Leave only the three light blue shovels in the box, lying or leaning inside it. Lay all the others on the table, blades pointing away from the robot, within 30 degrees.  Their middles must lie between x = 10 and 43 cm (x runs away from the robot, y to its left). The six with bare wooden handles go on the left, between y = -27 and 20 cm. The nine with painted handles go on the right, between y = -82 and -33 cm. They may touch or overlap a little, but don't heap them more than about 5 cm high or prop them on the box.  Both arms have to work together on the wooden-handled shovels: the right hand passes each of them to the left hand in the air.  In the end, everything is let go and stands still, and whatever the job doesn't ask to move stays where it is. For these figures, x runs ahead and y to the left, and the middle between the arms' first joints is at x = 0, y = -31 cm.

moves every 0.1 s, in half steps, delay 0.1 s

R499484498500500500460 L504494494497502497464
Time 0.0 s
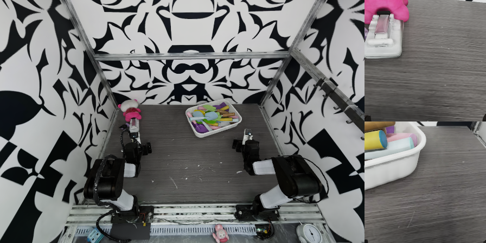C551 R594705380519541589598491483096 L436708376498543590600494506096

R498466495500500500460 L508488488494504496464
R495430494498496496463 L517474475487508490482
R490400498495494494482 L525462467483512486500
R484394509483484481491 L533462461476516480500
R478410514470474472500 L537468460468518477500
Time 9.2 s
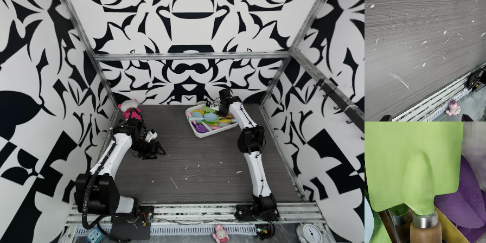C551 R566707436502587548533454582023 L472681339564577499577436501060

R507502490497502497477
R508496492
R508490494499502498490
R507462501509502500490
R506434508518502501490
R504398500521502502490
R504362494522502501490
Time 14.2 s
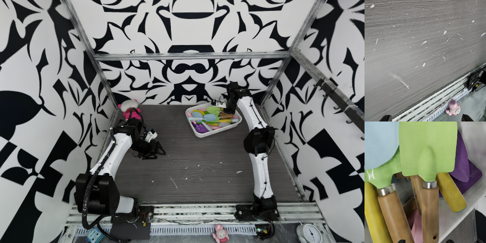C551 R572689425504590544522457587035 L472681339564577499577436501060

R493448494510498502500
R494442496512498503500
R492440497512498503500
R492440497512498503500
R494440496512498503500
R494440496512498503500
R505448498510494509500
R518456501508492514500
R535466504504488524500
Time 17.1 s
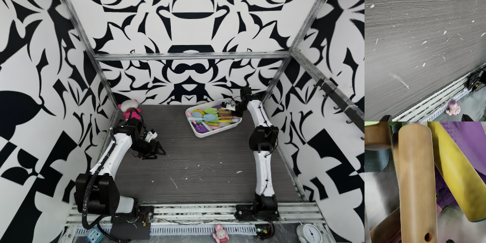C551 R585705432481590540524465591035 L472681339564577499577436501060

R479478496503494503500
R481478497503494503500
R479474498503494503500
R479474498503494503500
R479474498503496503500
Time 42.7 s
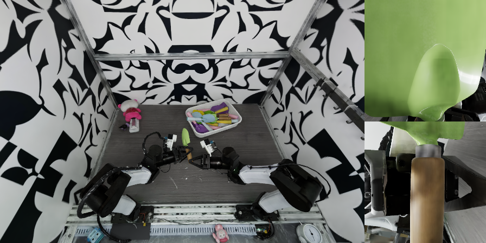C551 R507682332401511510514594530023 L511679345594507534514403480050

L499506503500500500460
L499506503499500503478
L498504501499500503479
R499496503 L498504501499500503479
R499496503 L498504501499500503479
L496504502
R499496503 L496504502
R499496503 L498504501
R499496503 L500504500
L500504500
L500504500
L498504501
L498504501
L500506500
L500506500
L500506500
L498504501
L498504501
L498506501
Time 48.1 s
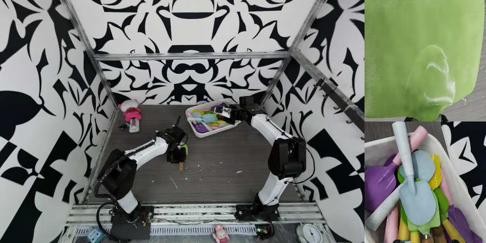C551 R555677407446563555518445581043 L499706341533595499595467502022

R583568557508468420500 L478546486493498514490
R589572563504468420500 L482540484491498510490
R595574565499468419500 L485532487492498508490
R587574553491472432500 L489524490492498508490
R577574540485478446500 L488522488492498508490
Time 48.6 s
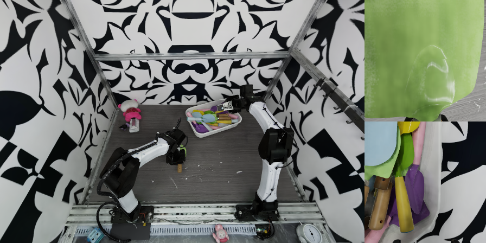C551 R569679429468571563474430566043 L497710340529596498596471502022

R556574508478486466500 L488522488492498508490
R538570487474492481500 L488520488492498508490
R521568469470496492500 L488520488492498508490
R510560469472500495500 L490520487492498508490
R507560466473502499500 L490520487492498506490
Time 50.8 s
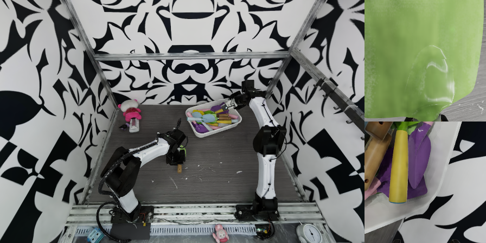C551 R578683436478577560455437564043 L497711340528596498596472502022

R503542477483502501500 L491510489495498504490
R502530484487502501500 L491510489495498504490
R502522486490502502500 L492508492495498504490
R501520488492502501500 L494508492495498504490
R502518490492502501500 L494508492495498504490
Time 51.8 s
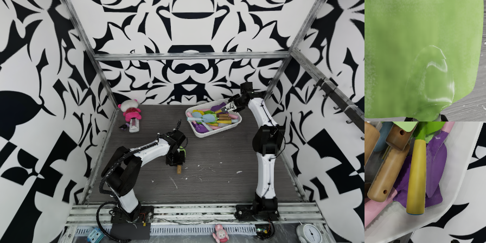C551 R578689434478580556457441568043 L496713339527596496596473503022

R488578536495514509500 L498538496
R491546528499512507500 L500524500
R488522527504508505500 L501514502
R484504529508506503500 L501506502
R483502530508504503500 L499506498
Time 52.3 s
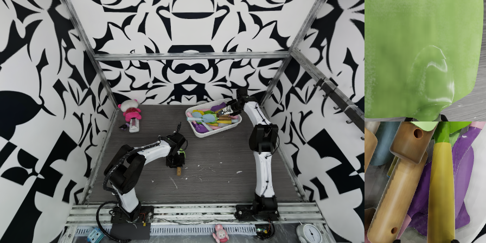C551 R578703439479582553463443573043 L496718339526596496597474503022

R484512527 L497506497
R487518519 L496506495
R489516514 L496506495
R490512511 L496506495
R487510510 L496506495
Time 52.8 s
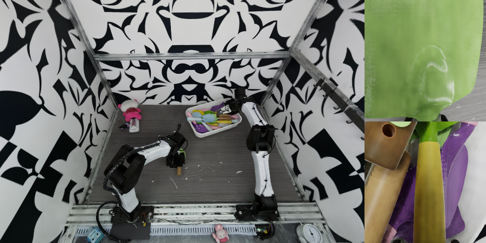C551 R577706443478581555464441572043 L496718339526596496596474503022

R487512510 L496506495
R489512505 L496506495
R489510500 L498504496
R492506497
R492502497
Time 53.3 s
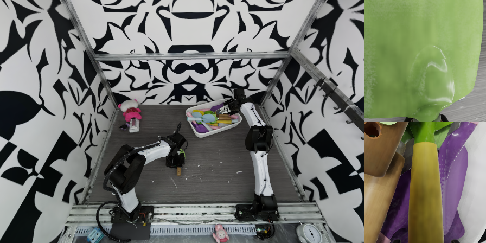C551 R576707445478580556464440572043 L495719339526597495597474503022

R492502497
R492502497
R492502497
R492502497
R492502497
R492502497
R492502497
R492502497
R495502498
hold
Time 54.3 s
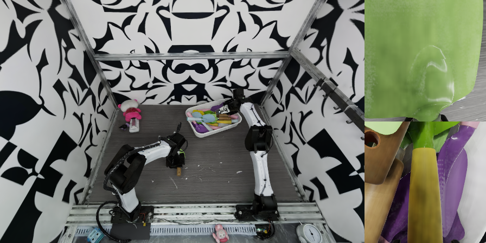C551 R575707444478580556464441572043 L496719339526597495597475504022

hold
hold
hold
R503500501500500500460 L500496500500500500517
R501500502500500500460 L500494500500500500517
R500502500500500500476 L495476502502500499515
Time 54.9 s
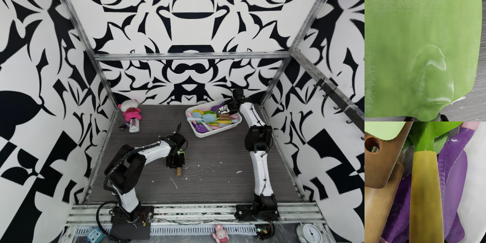C551 R575707444479581555464441572024 L496719339526597495597475504030

R501500502500500500476 L490458502
R501490502502500499476 L479430503501500493500
R499480503504500500490 L471404504503500488500
R500472504 L466392507505500482500
R495434504514500496490 L456388500505502472500
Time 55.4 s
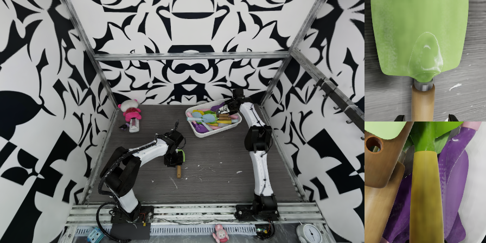C551 R575707444479581555464442573024 L492710340528596498596472505038

R490396502521500493490 L449390490503506462500
R495362504530498484490 L440392483502508455500
R506326504540498478490 L438396479502512451500
R506338508538496483490 L464428474501514462500
R534332522545498484490 L459426472501516462500
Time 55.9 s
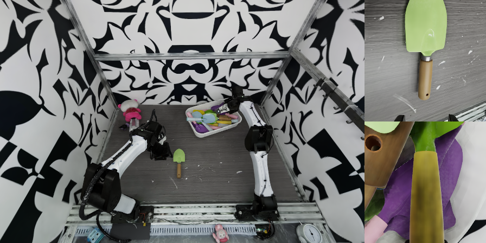C551 R576701443487581558459442571024 L480693342547588502588453508038

R529362526540498491490 L480442476502516471500
R550360533544498487490 L457422482507512466500
R555356515537498490490 L475434483507510473500
R556346499532498492490 L488446483506510480500
R541358493529498496490 L507464482507510486500
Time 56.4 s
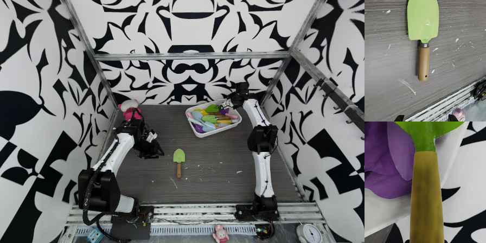C551 R582689446492573568454437563024 L471686341559581500581441506038

R528354485525496498490 L512470484506508489500
R515376485522494499490 L510472489506506489500
R508390474515494500490 L509474490505504491500
R502400466513494501490 L509476491505504491500
R503400462513496501490 L508476492505504491500
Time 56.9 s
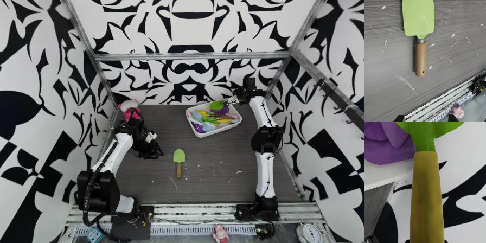C551 R587677445494570571454435560024 L471685340561579499579439504038

R503402463513496501490 L508476492505504491500
R504410470513496501490 L508476492505504491500
R506424473511496500490 L508476492505504491500
R506436473509496500490 L508476494505502491500
R506440473507496501490 L506476495505502491500
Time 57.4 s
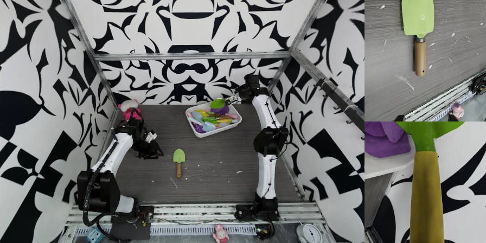C551 R587670441493569572453434559024 L471685340561579498579439504038

R506436473509496500490 L506476495505502491500
R506430475511498500490 L506476495505502491500
R505430478512498501490 L508476494505502491500
R505432482513498501490 L508476494506502493500
R505440487512498501490 L506478495504502494500
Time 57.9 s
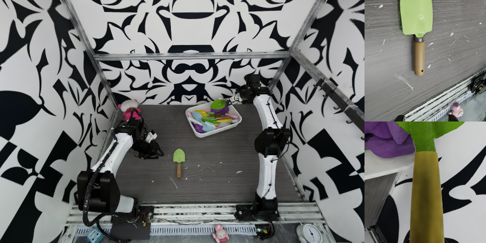C551 R587669438493570571453435560024 L471684339562579498579439504038

R505444487511498500490 L505482496504502494500
R506444489511498500490 L505482496504502494500
R505442491513498501490 L505482498504502494500
R505440491513498501490 L505484498505502496500
R506440493513498501490 L505484498505502496500
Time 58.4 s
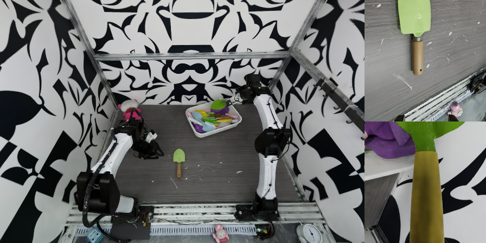C551 R587669437493571570453436561024 L471684339562578499578438503038

R506440493513498501490 L504484498505502496500
R506440493515498500490 L504484498505502496500
R506438493515498500490 L504484498505502496500
R506438493515498500490 L504484498505502496500
R506438493515498500490 L504484498505502496500
R506438495515498500490 L504484498
R506438495515498500490 L504488498
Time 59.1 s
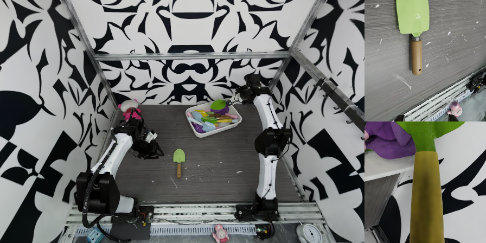C551 R587669437493571570453436561024 L472683339562578499578438502038

R505442496515498500490 L502494499
R503448497513498501490
R503452497513498501490
R503454497513496501490
R503454497513498501490
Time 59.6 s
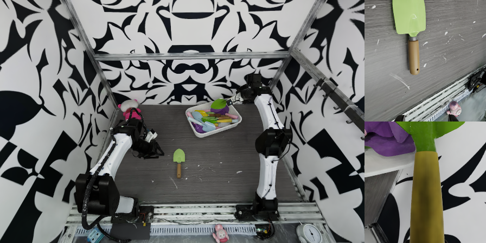C551 R587667437493571571453435560024 L472682339563578500578437501038

R502450499513498501490
R502450499513498501490
R502450499513498501490
R502450499513498501490
R502450499513498501490
R501450488512500503490
R501454478511502506490
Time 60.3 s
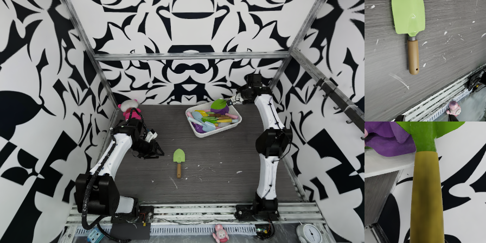C551 R587667436493570571453435560024 L472682339563577499577437501038

R498466442504512514490
R496480417499522522490
R492490383494536536490
R489488367493548547490
R492488364492558552490
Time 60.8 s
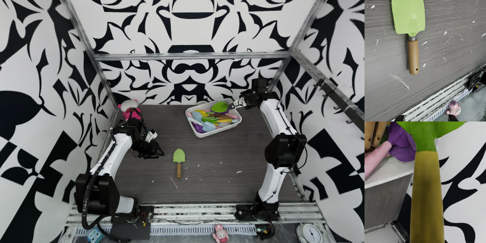C551 R587664419493572569467433567024 L472682339563577499577437501038

R489492367490564557490
R487502372488568558490
R488514374484572557490
R489524373480574557490
R491530371477574556490
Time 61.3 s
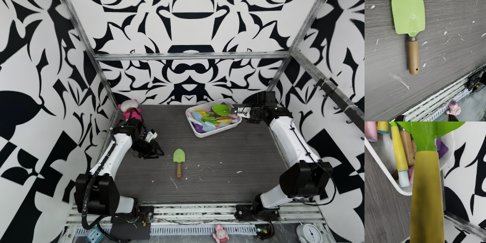C551 R585660390495574567515434573024 L472682339563577499577437501038

R493536367474576555490
R495540366474576555490
R494548365473578553490
R496558364473580552490
R495574366472580550490
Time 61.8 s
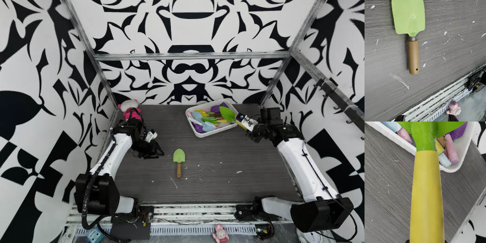C551 R583663364496579562564455562024 L472682339563577499577437501038

R498588367473582547490
R501618384474584545490
R503638398476584544490
R508658429478582538490
R507662457482576534490
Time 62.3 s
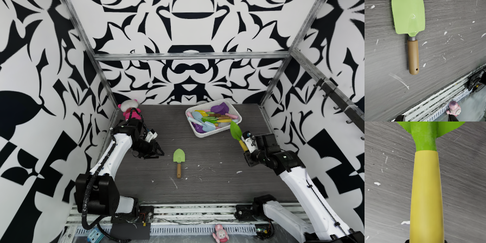C551 R582683338497586550594486530024 L472682339563577499577437501038

R504642485495556522490
R501620502503536512490
R499588513511520506490
R498568521512512503490
R501552522513508501490
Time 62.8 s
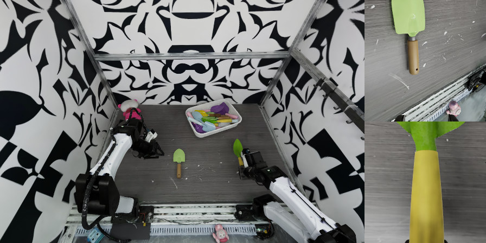C551 R582711330499591541600499505024 L472682339563577499577437501038

R501544522510506498490
R503538516507504497490
R504532514505504496490
R505522511505504496490
R505514506502504495490
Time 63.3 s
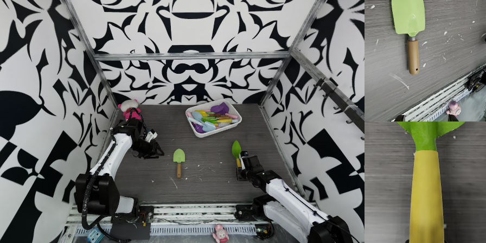C551 R581719332498589545600500504024 L472682339563577499577437501038

R507510506502502495490
R507510501500502496490
R508512499499502494490
R509512496498502495490
R509514496498502495490
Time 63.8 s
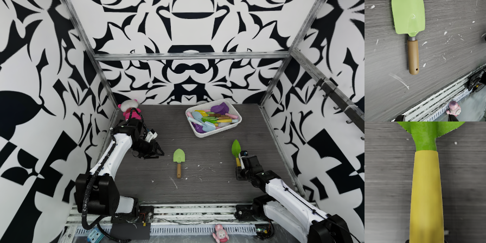C551 R581719333498588547600501503024 L472682339563577499577437501038

R509514496498502495490
R509514496498502495490
R509512496497502493490
R509512496497502493490
R509512496497502493490
R509512496498502495490
R509512496497502493490
R509512496498502495490
R507510497
R507510497
R507510497
R507510497
R507510497
R507508497
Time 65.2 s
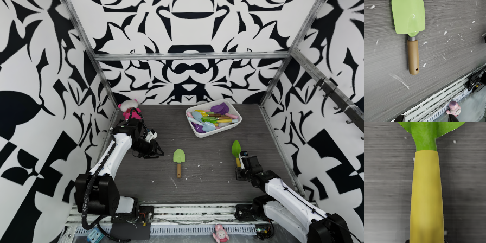C551 R581719333499589546600500503024 L472682339563577499577437501038

R505508498
R504504498
R502502499
R502502499
hold
R502500499499500498516
R502496499499500498516
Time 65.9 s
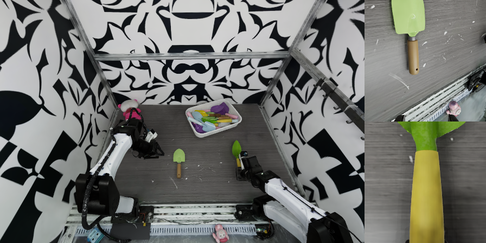C551 R582720333500589546600499502024 L472682339563577499577437501038

R501482493499500498514
R501470487
R495420489498492496500
R491378495498486495500
R482360528496468486500
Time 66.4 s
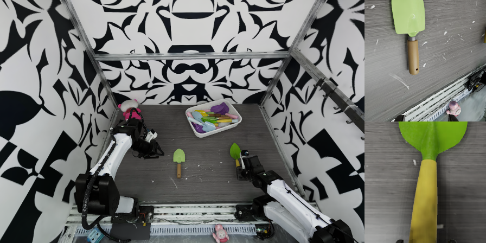C551 R581713334499587549600499504038 L472682339563577499577437501038

R478372549493454479500
R475410577488438473500
R471436596486430469500
R465448614495420469500
R456448627502414471500
